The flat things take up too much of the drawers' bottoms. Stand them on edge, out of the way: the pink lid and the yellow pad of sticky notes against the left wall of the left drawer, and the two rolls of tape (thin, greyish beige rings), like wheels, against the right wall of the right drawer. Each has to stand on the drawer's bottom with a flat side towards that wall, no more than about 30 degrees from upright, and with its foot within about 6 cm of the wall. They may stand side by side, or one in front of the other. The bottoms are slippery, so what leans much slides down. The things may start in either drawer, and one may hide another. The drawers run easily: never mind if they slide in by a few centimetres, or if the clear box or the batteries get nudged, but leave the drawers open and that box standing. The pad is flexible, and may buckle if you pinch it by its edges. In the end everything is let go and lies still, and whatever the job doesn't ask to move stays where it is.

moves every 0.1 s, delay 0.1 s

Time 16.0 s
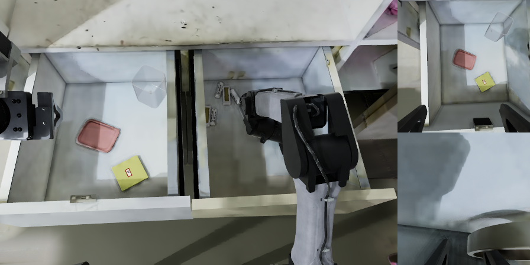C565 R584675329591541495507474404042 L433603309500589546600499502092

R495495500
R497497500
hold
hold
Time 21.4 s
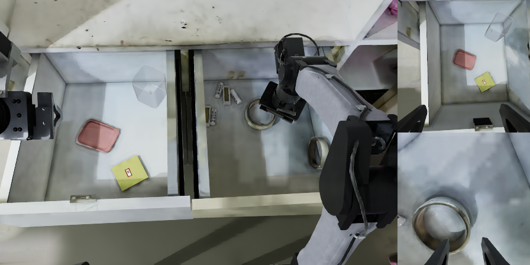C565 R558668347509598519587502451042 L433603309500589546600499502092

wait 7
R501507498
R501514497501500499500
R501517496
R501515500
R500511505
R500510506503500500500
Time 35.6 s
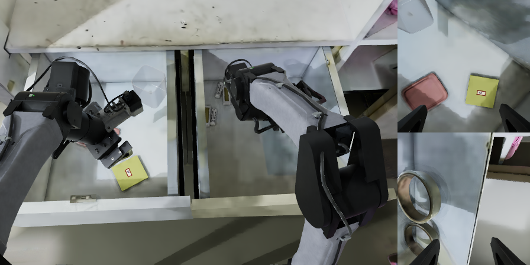C565 R573640335590539521537408513065 L457653316524595521563501422092

R502484469503498527500 L507521471504513497500
R505485470503498527500 L506524479505511497500
R506486471504497527500 L505529486504508497500
R504488470505496527500 L505520494504506497500
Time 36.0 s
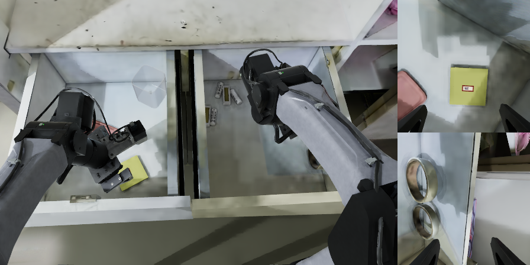C565 R574632326579556524556418509065 L457663306526595517554500416092

R502489469505495528500 L506507500504504497500
R500488469507495529500 L506498504504503496500
R499488469508494529500 L506498501502502496500
R497488467509493529500 L506499498501502496500
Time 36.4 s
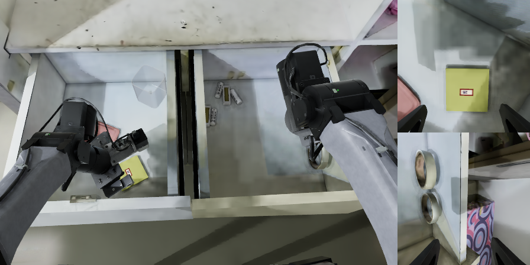C565 R577625316564571530574433503065 L457667306526595519551503414092

R495489465510492529500 L506499497500502497500
R493490465511492529500 L505499496500502497500
R490491465510491528500 L503499497
R487492468510491526500 L502499497
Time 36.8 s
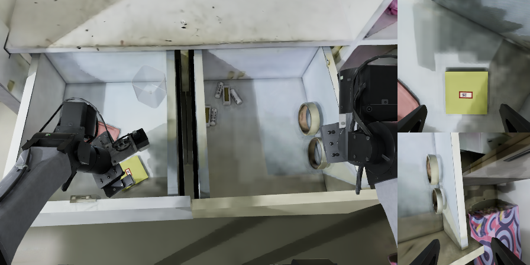C565 R580618305546579540588453494065 L458667306529594519550502414092

R483494471510490525500 L501499498
R481494476510489523500
R479493479510489521500
R478492483511489519500
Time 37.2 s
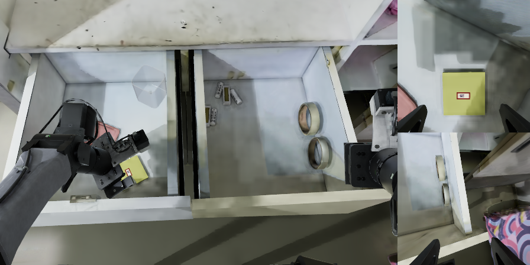C565 R581614295530583547595471489065 L459667305530594519550501413092

R478490486512489517500
R479490492511489513500
R479488495511489511500
R479487497511489509500
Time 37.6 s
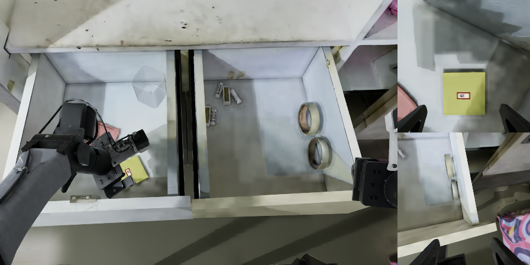C565 R580614289519584551598485488065 L459666305530593519550502413092

R482485496512491508500
R483485498512492506500
R483484499512492505500
R483485499512492506500
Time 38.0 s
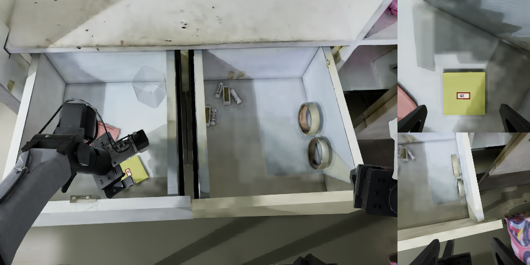C565 R578613287513583554599492489065 L459666305530594519550502413092

R484484498513493506500
R484484499512493505500
R484485502511491503500
R485486505510491502500
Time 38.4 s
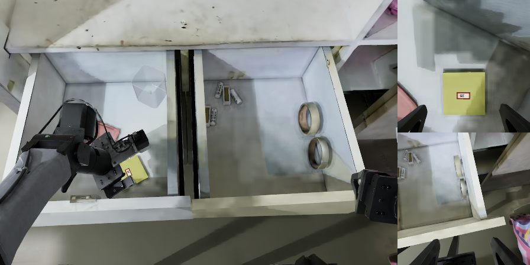C565 R578612285509582557599498487065 L459666305530594519550502413092

R487488505510492501500
R487488505510493500500
R489488505510494500500
R490490505508495500500
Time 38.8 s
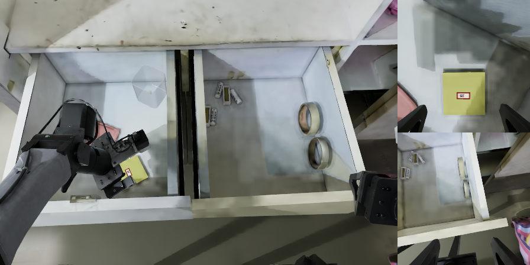C565 R576611284507581559600499490065 L459666305530594519550502413092

R493493506506496501500
R496495506504497501500
R499497505503498501500
R500498504
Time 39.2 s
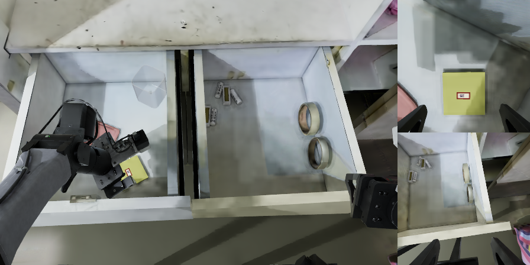C565 R574609285504577563600499494065 L459666305530594519550502413092

R502499503
R503499503
R503500502
R502500501
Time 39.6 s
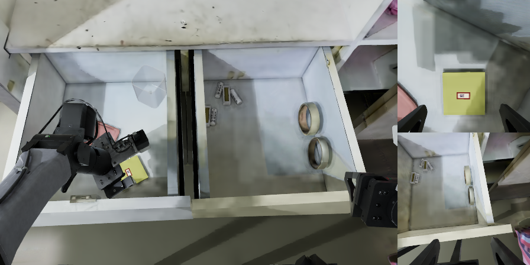C565 R573608285504576565600500495065 L459666305530594519550502413092

R502501501
hold
hold
R501502500
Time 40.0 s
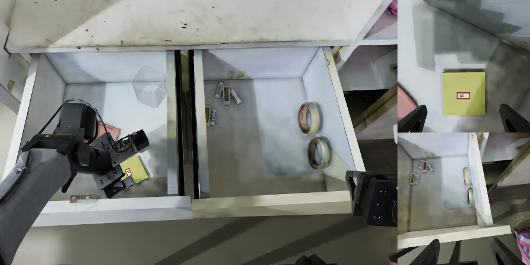C565 R574608286504576565600499495065 L459666305530594519550502413092

R501502500
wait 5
L500509500
L499517500
L499518501
L499518505
L500517507
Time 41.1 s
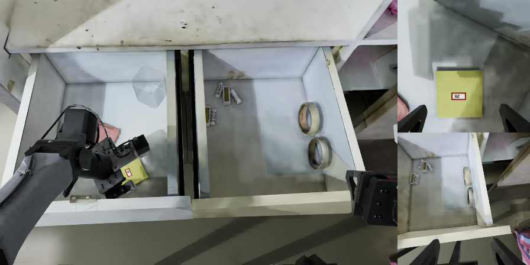C565 R574608286504576565600499495065 L459670304530594518550501413092

L500519506
L500518505
L500514505
L500514505
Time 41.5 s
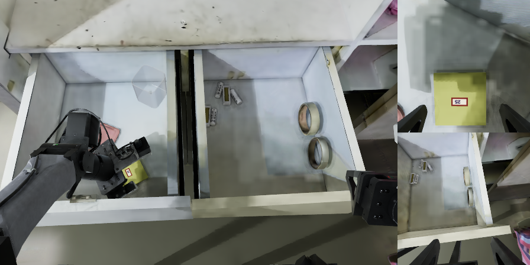C565 R574608286504576565600499495065 L459673304530593519550502413092

L500514504
L500516503
L500514503
L500510503
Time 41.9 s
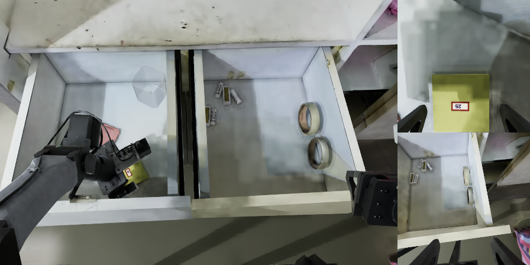C565 R574609286504576565600499494065 L459676304530593519550502413092

L500508503
L500507503
L500507502
L500508501
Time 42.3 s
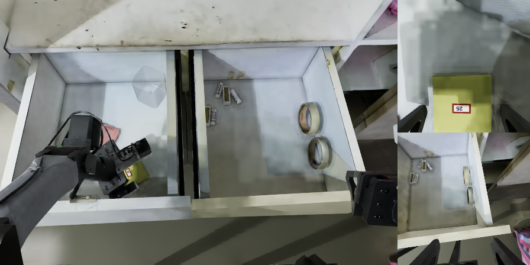C565 R574609286504576565600499494065 L459676305530593520549503413092

L500506501
L500503501
L499502501
L499502501
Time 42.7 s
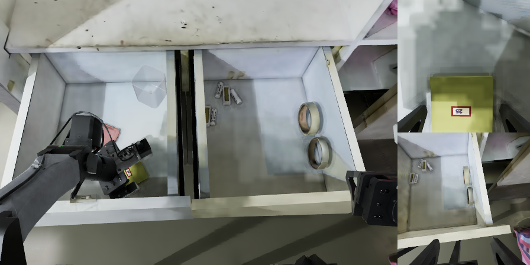C565 R574609286504576565600499494065 L459678305530593519549502413092

L500502501
L500502501500499501460
L500502501500499501460
L498502501499499501460
L497502500499499501460
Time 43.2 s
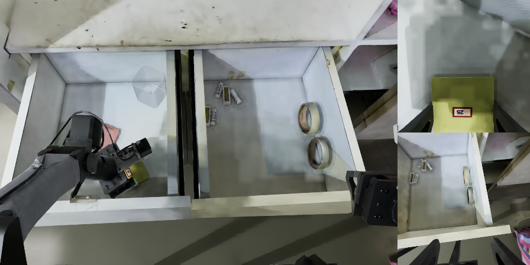C565 R574609286504576565600499494065 L459678305531593519550502413071

L498502500499499501460
L499502499499500501460
L499502500
L498502500
L498502499
L499502500
L499502499
L499502499
L499502500
L499502499
L499502499
L498502499
L499502500
L499502499
L499502499
L498493500
L498484500
L498471504
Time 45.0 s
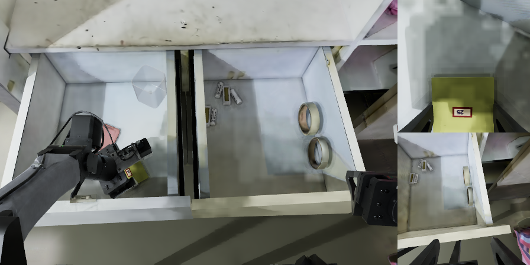C565 R574609286504576565600499494065 L459678305530593519550502413071

L497457509500501502490
L494453518500502505490
L490455522499503507490
L483466523497505512490
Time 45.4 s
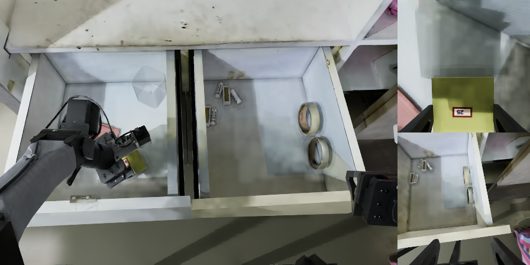C565 R574609286504576565600499494065 L458668312528594521550504413071

L477480520494507516490
L471486503491509521490
L467483488490510525490
L464482481490510527490
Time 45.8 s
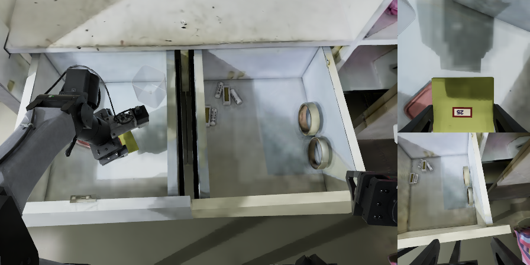C565 R574609286504576565600499494065 L452662320515597518544510411071

L463484480490511528490
L462486480489511528490
L462487480489511529490
L463486480488512529490
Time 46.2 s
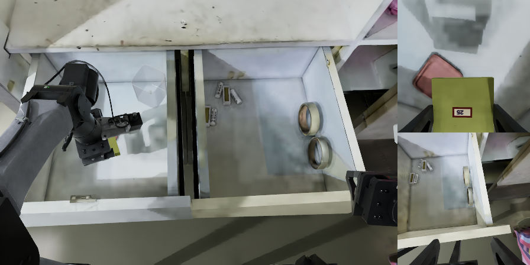C565 R574609286504576565600499494065 L442660317492599511534513407071

L464484480488512529490
L463484481488512529490
L462485482488512530490
L460488478487512530490
